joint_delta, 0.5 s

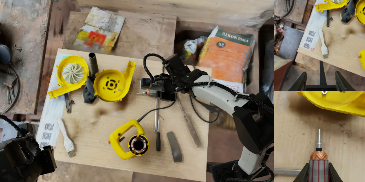R joints 23 115 72 -25 -26 -47, 370 -69 28, 13 53 -84, 97 -25 -1, 32. L joints 9 59 67 -73 4 8, 218 332 222, 43 0 -90, 0 -100 0, 51. Camera 136 59 962, 26 -6 -96, -23 -97 0

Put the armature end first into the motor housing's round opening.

R591407702187715207468 L500500500500500500501
